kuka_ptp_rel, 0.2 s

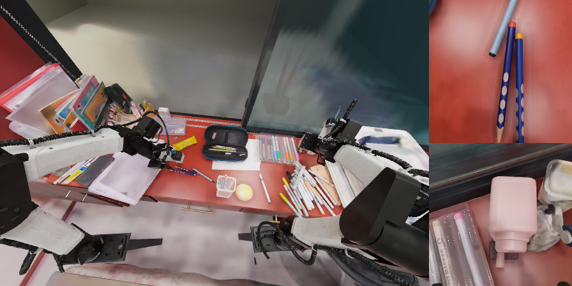R joints -32 87 51 -12 -3 -3, 344 -537 119, 59 -32 -74, -47 -88 0, 73. L joints -28 104 66 -38 29 74, 290 86 68, -3 -53 -85, -97 23 -11, 46. Camera 17 -62 637, 55 -6 -83, -5 -100 4

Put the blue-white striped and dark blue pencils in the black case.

R: PTP_REL {A1 -0.13, A2 0.65, A3 -0.72, A4 1.05, A5 -0.21, A6 -0.25}
R: GRIP(73.8)
L: PTP_REL {A1 0.00, A2 0.00, A3 0.00, A4 0.00, A5 0.00, A6 -0.09}
L: GRIP(46.8)
